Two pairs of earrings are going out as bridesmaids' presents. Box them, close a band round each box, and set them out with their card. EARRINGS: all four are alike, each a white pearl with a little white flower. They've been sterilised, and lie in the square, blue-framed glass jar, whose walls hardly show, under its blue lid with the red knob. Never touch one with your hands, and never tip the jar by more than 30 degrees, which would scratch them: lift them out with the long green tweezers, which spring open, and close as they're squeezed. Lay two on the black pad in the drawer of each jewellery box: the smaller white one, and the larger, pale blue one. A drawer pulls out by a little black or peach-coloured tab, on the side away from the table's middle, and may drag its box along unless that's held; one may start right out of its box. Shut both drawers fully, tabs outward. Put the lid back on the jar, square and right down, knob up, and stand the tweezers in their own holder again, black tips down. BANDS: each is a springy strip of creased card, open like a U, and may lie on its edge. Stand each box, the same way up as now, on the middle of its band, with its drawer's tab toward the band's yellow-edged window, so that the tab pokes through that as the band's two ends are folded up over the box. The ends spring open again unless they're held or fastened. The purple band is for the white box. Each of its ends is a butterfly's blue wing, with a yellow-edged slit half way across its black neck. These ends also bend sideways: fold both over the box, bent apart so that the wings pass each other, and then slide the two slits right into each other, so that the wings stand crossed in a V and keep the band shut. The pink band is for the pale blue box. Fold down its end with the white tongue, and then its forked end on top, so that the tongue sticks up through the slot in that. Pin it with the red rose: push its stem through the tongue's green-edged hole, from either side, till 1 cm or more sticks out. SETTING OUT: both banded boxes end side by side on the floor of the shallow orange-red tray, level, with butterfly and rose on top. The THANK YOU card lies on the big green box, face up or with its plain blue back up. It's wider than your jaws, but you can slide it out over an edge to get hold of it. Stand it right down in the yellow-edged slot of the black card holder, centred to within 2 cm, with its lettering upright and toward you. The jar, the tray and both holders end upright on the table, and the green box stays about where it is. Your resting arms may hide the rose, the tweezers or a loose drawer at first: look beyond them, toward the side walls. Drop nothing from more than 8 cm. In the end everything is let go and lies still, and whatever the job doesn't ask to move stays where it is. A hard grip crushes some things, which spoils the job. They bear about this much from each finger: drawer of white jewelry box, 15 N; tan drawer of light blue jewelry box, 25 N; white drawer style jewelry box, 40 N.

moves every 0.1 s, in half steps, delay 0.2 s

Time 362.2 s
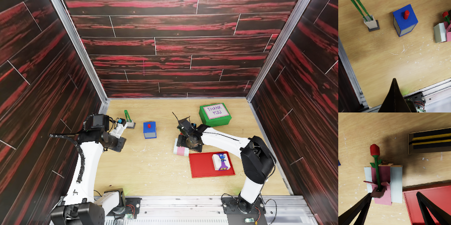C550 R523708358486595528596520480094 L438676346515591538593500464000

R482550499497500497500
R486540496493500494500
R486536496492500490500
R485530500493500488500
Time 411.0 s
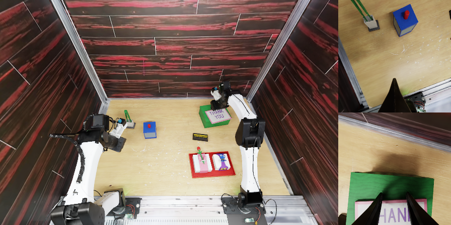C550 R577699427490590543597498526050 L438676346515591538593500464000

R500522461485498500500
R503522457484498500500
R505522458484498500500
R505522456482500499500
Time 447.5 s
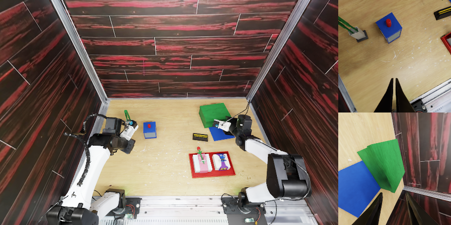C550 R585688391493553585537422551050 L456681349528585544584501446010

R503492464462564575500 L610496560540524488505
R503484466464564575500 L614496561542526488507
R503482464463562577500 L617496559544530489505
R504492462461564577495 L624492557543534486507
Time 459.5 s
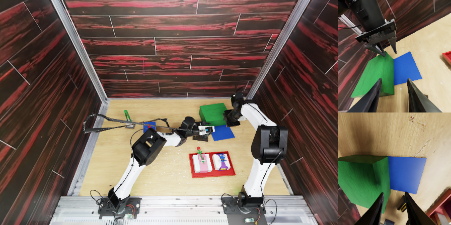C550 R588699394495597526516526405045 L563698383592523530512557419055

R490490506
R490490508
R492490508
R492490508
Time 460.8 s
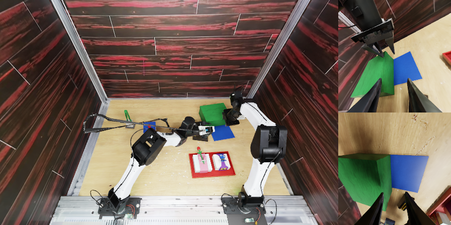C550 R587698394495596526516527405045 L563698383592523530512557419055

R503512480498500499505
R507524458494500498505
R509538440492500500508
R513532435496500499505
R514520456
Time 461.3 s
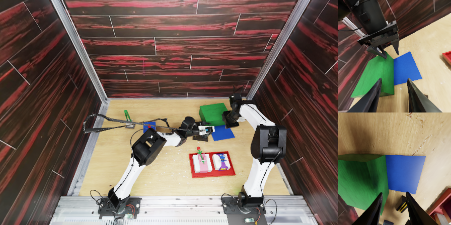C550 R587705388495598519516520403052 L563698383592523530512557419055

R511520472509498498500
R511528488511498499500
R512538493511500499500
R513530497511500499500
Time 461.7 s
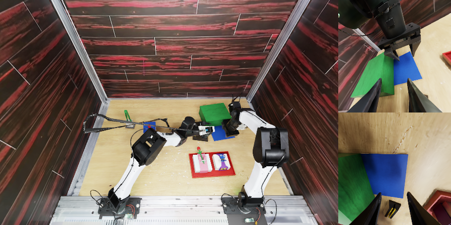C550 R587712381495598517516517403054 L563698383592523530512557419055

R514522504511500499500
R512512511511500499500
R512512509508500500500
R511512505
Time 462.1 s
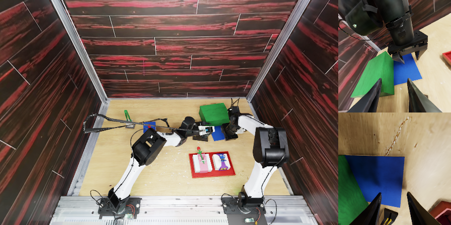C550 R587717381496598520516520403054 L563698383592523530512557419055

R511514499
R509516496
R510520492
R511520490
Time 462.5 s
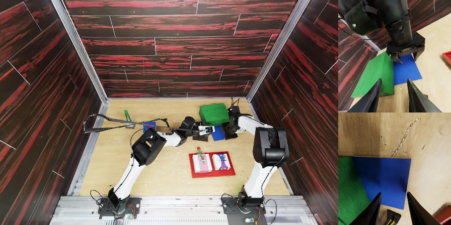C550 R587717382496597522516523404054 L563698383592523530512557419055

R509516490
R511514490
R510512492
R511512490
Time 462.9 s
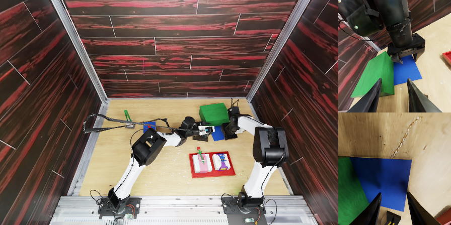C550 R587718382496597522516523404054 L563698383592523530512557419055

R509512490
R509512490
R509512490
R509512490
R509512490
R508510492
R506506493
R506506493
R506506493
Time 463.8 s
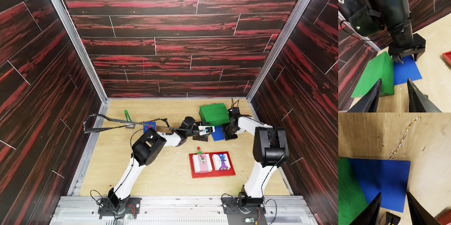C550 R587718382495597522516522404054 L563698383592523530512557419055

R506508493
R506506493
R506508493
R506506493
R506506493
R506508493
R506506493
R505510495
R505512495
R506514500
R506514502
R505514505
R504514509
R503512513
R502510515
R502508515
R502508515
R503508513
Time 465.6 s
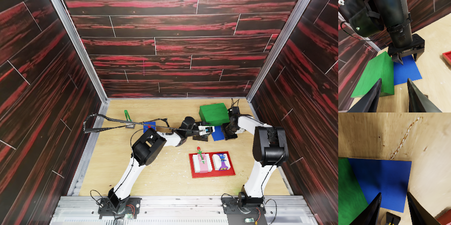C550 R587719382495598521516521404054 L563698383592523530512557419055

R503508513
R503508513
R503508513
R503508513
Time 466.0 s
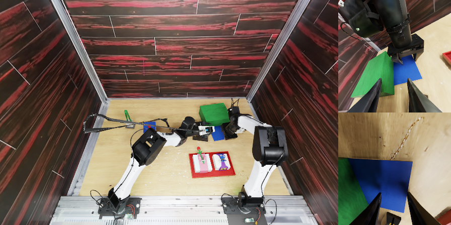C550 R587719382495598520516521404054 L563698383592523530512557419055

R503508513
R501508511
R502508509
R502508509
R502508509
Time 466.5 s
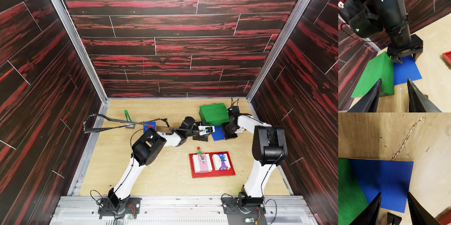C550 R587719383495598520516521403054 L563698383592523530512557419055

R502508509
R502508509
R502508509
R502508509
R502508509
R502508509
R501506513
R502504517
R501496519
R501488519
R501480521507500498500
R501470521507500498500
R500458523509500498500
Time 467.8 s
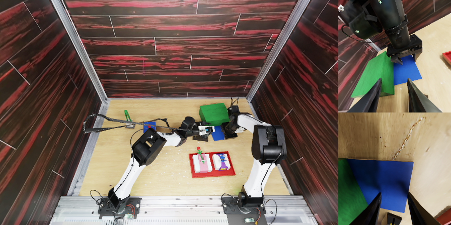C550 R588719383495598518516518403054 L563698383592523530512557419055

R500448525509500498500
R499436529511500499500
R498430532511500499500
R497428536513500499500
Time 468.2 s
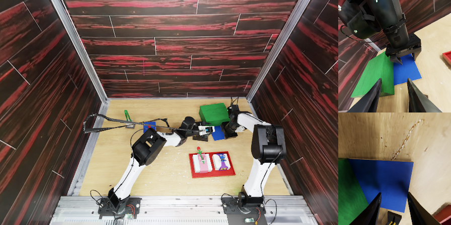C550 R588716383495599515516516403054 L563698383592523530512557419055

R496428540515500500500
R494430546515500498500
R493432550517500498500
R492438554517500498500
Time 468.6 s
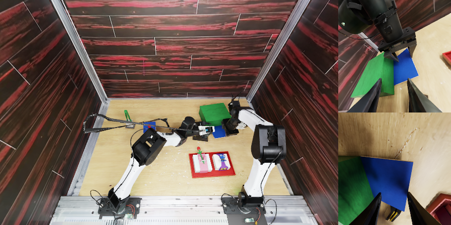C550 R588710384495599514516515402054 L563698383592523530512557419055

R491448535508500500500
R491460518
R489466512
R488468507 L508502502
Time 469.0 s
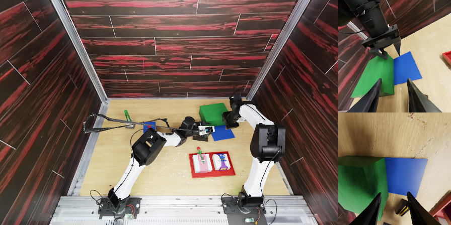C550 R588703394496597523516524404054 L563698383592523530512557419055

R488468507 L515504506
R486470505 L529506510
R487472503 L538514512
R487476495 L544522514
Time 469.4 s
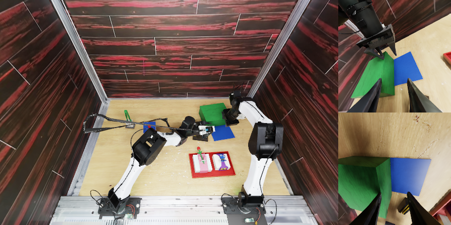C550 R588701397496597522516523404054 L564697384593522530513558419055

R486478492 L545526512
R486480490 L544524507
R486478492 L540522504
R487476495 L532518504
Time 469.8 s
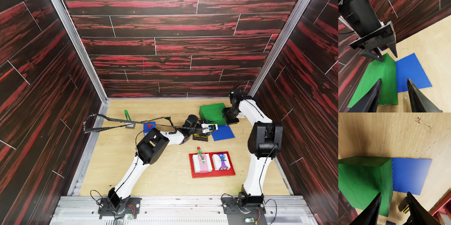C550 R588700397496598521516522404054 L570699388593522530512558420055

R487476495 L526516505
R487476495 L518514503
R486480492 L513512499
R486480492 L509512496
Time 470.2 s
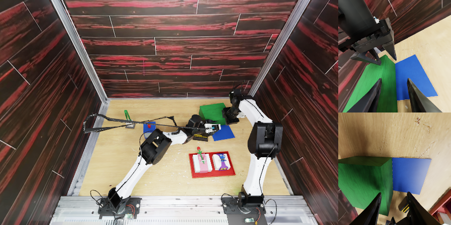C550 R588700397496598521516522404054 L574700389593523530512558419055

R487480495 L509510496
R487480495 L509510496
R487480495 L509510496
R487480495 L509508496
R487480495 L509508496
R487482495 L507508496
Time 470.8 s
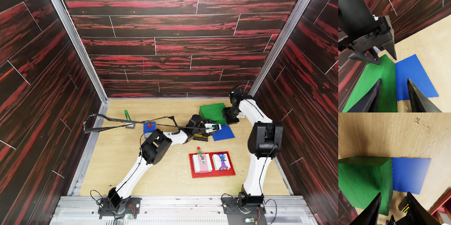C550 R588699397496598521516521404054 L574701389592523530512558419055

R491484496 L507506498
R491484496 L504504499
R491484496 L504504499
R491484496 L504504499
R491484496 L504504499
R491484496 L505504497
R493484496 L505504497
R496484499 L504504499
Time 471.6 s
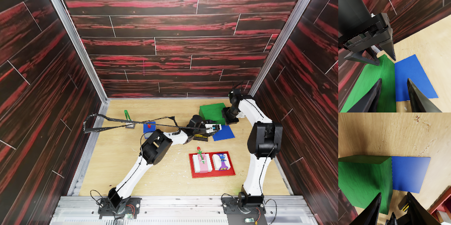C550 R587699397496598520516521403054 L574701388592523531512557419055

R500484500
R500486500
R500486500
R500488500
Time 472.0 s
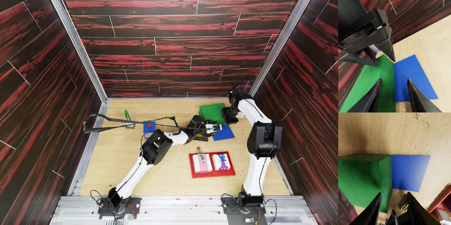C550 R586699396496598520516520403054 L575702388592523531513557419055

R500488500
R500488500
R500488500
R500488500
R500488500
R500488500
R500488500
R500488500
R500488500 L483486494
R500488500 L466474489
R500488500 L458466479504498509500
R500488500 L459434475513498514500
R514498485 L481418478523498523500
R527510468 L494428482529496532500
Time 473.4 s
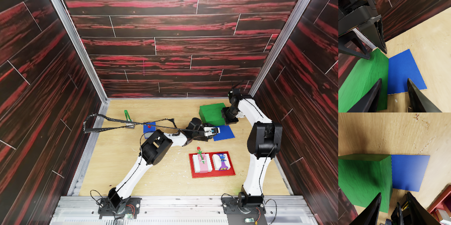C550 R586698396496598521516521404054 L570704385590531531509556418055

R542526451 L508458477528496543500
R551536447 L515478475526496550500
R553548456 L509484480526496552500
R545554464 L504484486527494555500
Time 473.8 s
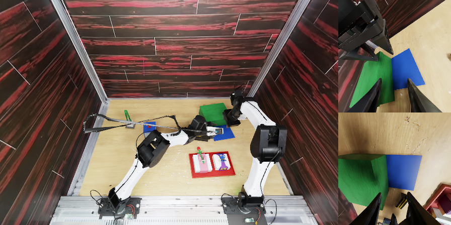C550 R591700388496598520515520403054 L574700381582544536497566425055

R529560477 L498496491525492556500
R518562486504496501500 L497512489524492558500
R510564492506496502500 L495542486520492559500
R508566494505496503500 L490570483515492562500
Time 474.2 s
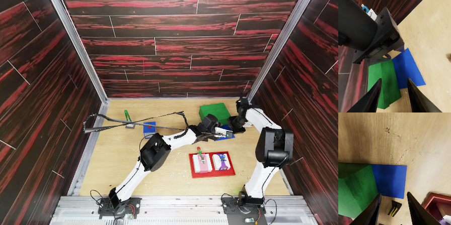C550 R595706383497598519515519403054 L578693379573552544487574434055

R508554500505498503500 L483586485510494550500
R509544506505498503500 L478586490505494535500
R506538508 L476574496503496521500
R505542503 L483564502503498513500
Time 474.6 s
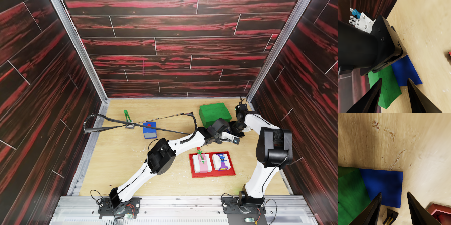C550 R596713382497598522516522404054 L580703375558565549471573438055

R505542497 L491552504502498507500
R503542495 L495540505
R504544493493498504500 L497532503
R503546490493498504500 L497524503
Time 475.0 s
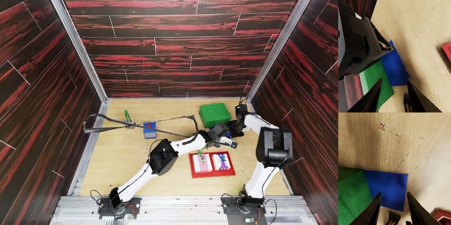C550 R596714384498597525516525404054 L578710375555567549469571437055

R503546488493500504500 L497518503
R503546488491500504500 L498518501
R502544486491500504500 L498514501
R504542486491500504500 L496514501
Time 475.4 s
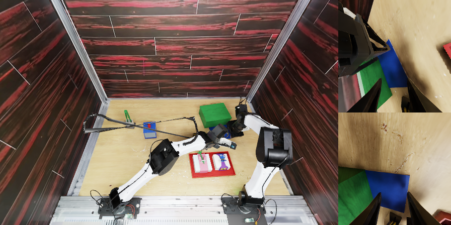C550 R596714384498597525516525405054 L578711375555567550469572438055

R504542486491500504500 L496514501
R504542486491500504500 L496514501
R504542486491500504500 L496514501
R504542486491500504500 L496514501
R501538488491498504500 L496514501
R502524492495498503500 L496514501
